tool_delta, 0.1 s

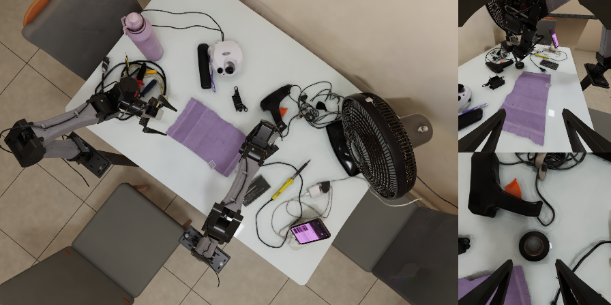R 144 1251 138, 32 91 27, 65 0 -76, 68. L -215 1127 190, 85 37 -36, -39 -2 -92, 91. Camera 1320, 0 100 7, 100 0 0

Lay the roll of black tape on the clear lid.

R504499515500500499522 L500500500500500500501
